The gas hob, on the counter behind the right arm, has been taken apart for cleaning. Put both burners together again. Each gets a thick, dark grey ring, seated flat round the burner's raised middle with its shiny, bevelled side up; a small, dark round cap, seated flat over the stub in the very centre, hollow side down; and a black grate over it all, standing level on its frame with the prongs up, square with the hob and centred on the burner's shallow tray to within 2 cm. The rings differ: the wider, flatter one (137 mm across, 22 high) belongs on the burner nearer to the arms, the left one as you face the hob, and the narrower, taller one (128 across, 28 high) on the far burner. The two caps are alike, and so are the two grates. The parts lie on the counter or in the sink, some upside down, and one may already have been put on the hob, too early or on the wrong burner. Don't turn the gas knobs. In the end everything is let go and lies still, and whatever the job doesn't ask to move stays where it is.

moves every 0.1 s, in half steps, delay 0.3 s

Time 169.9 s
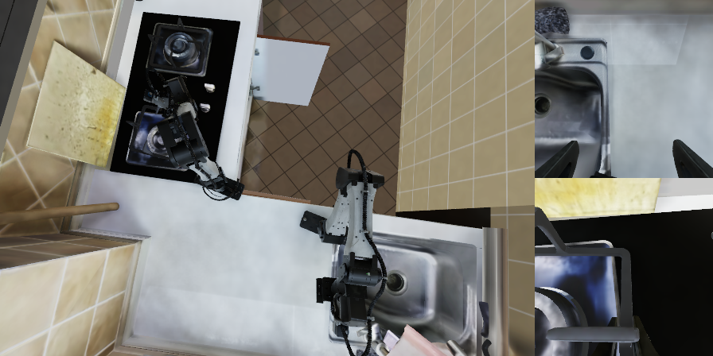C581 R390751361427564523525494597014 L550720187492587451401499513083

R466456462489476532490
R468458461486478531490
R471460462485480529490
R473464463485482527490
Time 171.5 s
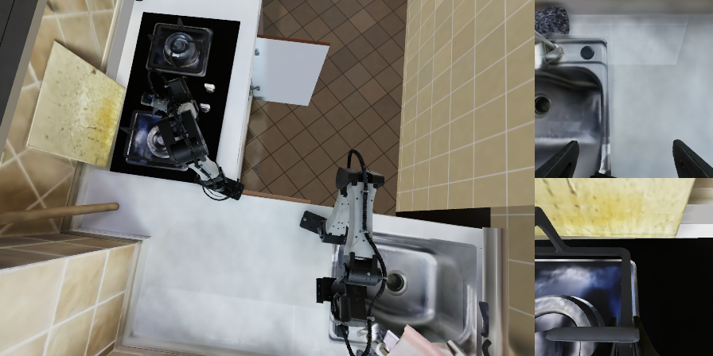C581 R386746356415552512513499599014 L550720187492587451401499513083

R500496504
R500498504
hold
hold
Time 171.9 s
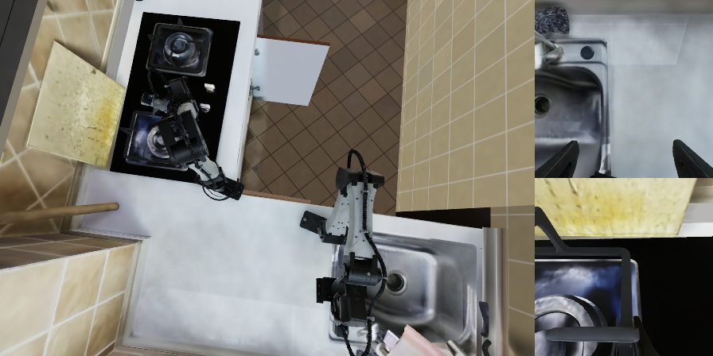C581 R386746355416552511513500599014 L550720187492587451401499513083

hold
R504518500503502501490
R509536501504504500490
R509534501
R512550498
R515560494
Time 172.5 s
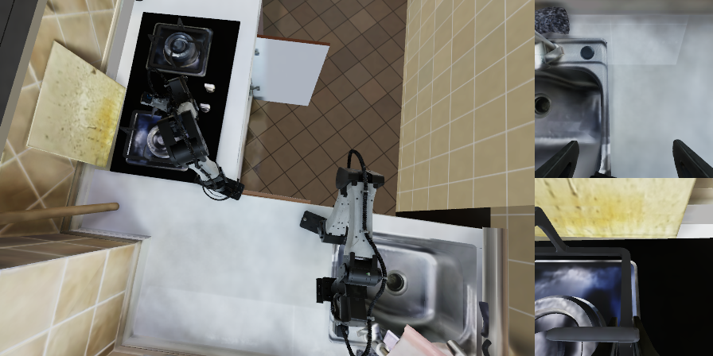C581 R386746355415552511513500599014 L550720187492587451401499513083

R516566496497506499490
R514562492495504498490
R512556493
R509552495
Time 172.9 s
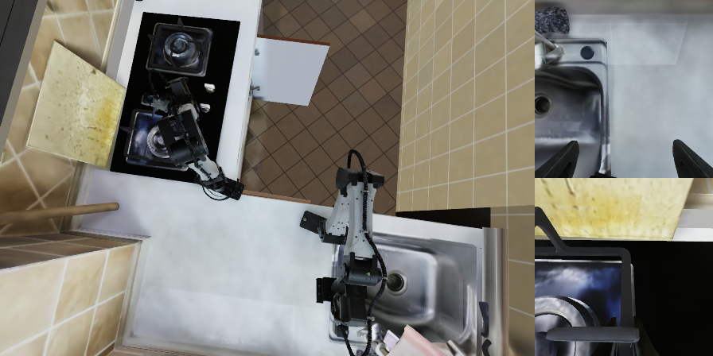C581 R386747356415550514513496599014 L550720187492587451401499513083

R511554494
R509558490
R510558488495504498490
R510556488495504498490
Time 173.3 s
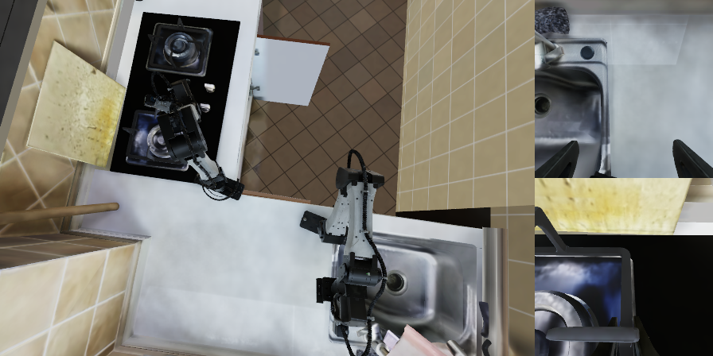C581 R387750357415550514514495599014 L550720187492587451401499513083

R510548488495502498490
R511542489495502498490
R510540488495502498490
R510538488495502498490
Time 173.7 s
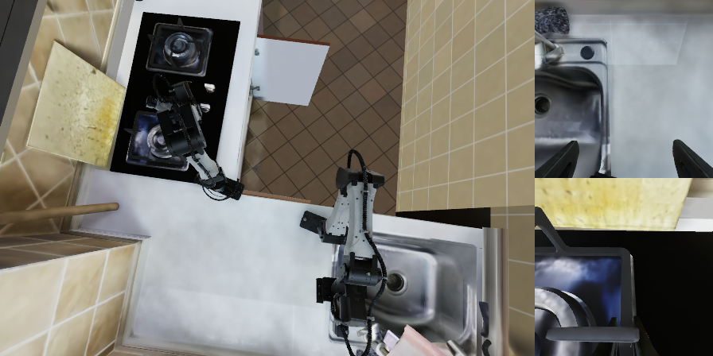C581 R387753357415550514514495599014 L550720187492587451401499513083

R510540488493504498490
R512540487492502497490
R510536488492502497490
R508520493
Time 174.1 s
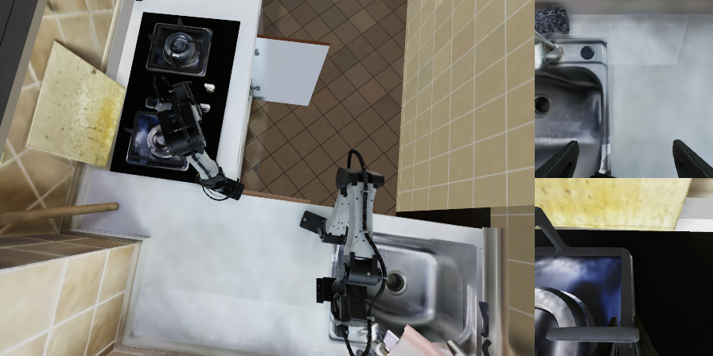C581 R386754357415550515514494599014 L550720187492587451401499513083

R503508497
R503514497
R503520497
R503524497
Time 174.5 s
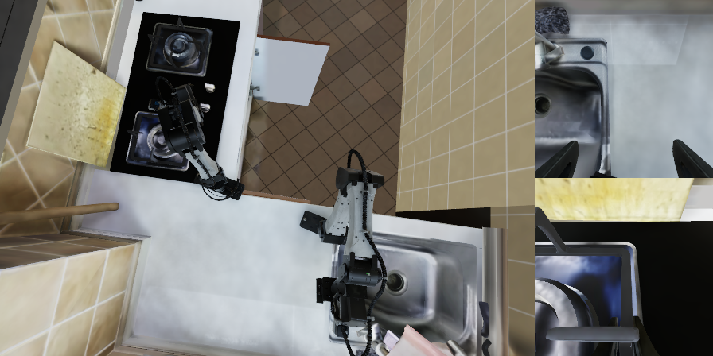C581 R387757356415551514514497599014 L550720187492587451401499513083

R503524497
R505524496
R507524495500502494490
R507524497499502492490
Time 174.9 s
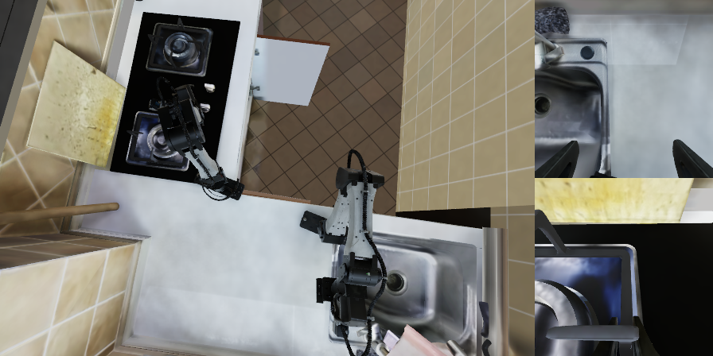C581 R387757356414549514514498599014 L550720187492587451401499513083

R507524495499502492490
R507522497499502492490
R509522496498502490490
R509522496498502490490
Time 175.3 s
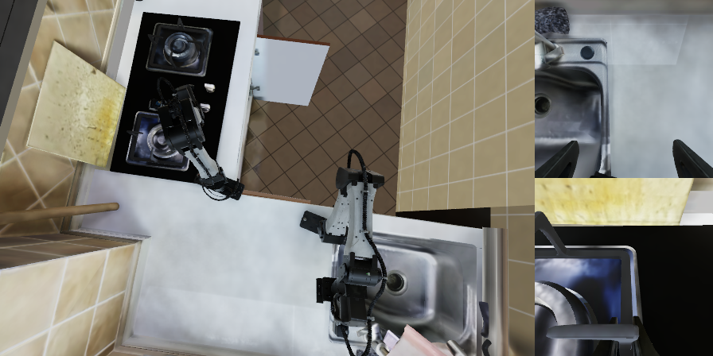C581 R387757356413547514514498599014 L550720187492587451401499513083

R509522496498502490490
R509522495498502490490
R509522496498502490490
R507516497499502492490
R507512497499502492490
R507512495498502490514
R509512496498502490512
R507512497499502492510
R505506502502504493500
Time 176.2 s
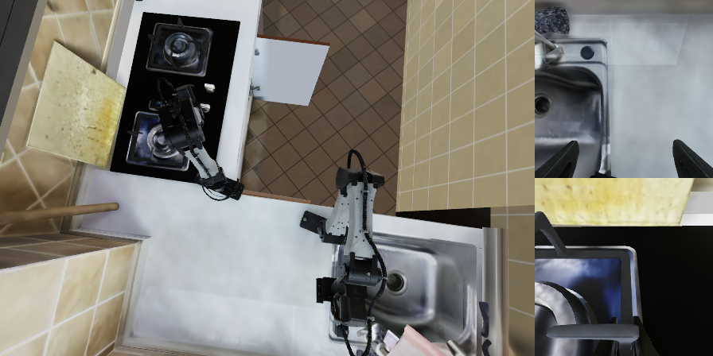C581 R387757356413547514514497599015 L550720187492587451401499513083

R505506502502504493500
R506504504502504493500
R518498502501502491500
R529492502503502490500
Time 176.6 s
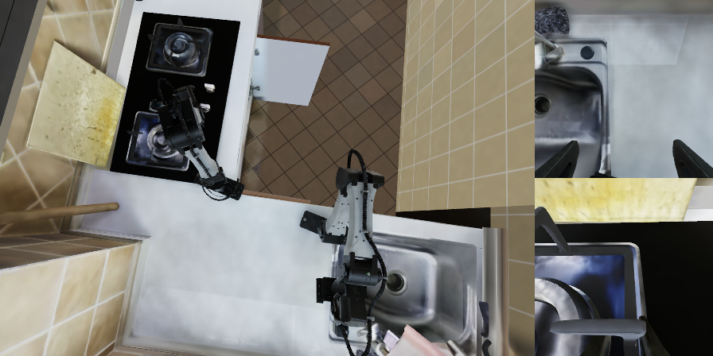C581 R387758355414549513514499599025 L550720187492587451401499513083

R538484498503500490500
R542478499502502489500
R543474501503500486500
R539466502505500485500
